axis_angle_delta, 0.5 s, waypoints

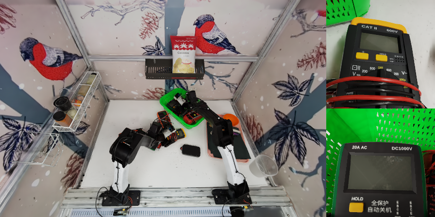R 598 -44 79, 49 53 -69, 74 -67 1, 89. L 360 13 21, 29 -77 -57, -93 -36 2, 66. Camera -91 91 887, 64 -2 -77, -1 -100 1

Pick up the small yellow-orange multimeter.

right position: -0.3 -0.1 -1.0; rotation: -0.32 0.95 0.04 1.1; gripper: 8.9
left position: -0.2 0.0 -0.1; rotation: 0.00 -0.01 -1.00 0.5; gripper: 2.6
